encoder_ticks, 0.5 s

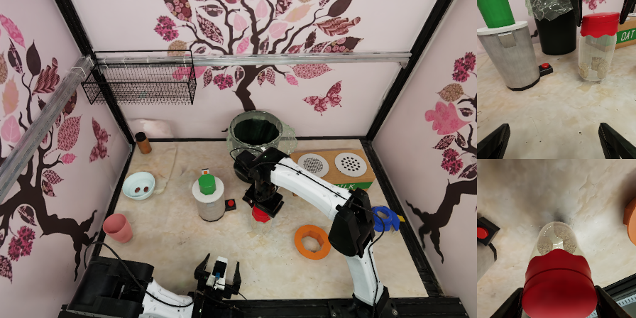R joints 45 122 116 -85 0 81, 285 -17 150, -1 0 -100, -60 -80 1, 67. L joints -98 80 11 6 -76 -55, 141 115 82, 95 -23 -20, -26 -96 -12, 91. Camera -132 62 905, 65 0 -76, -2 -100 -1
2557,3431,3363,1082,2049,2971,67,932,2960,2175,2122,1181,1421,91

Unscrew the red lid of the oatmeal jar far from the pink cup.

2518,3466,3400,1077,2048,3020,26,999,3240,2327,2514,1145,1632,91
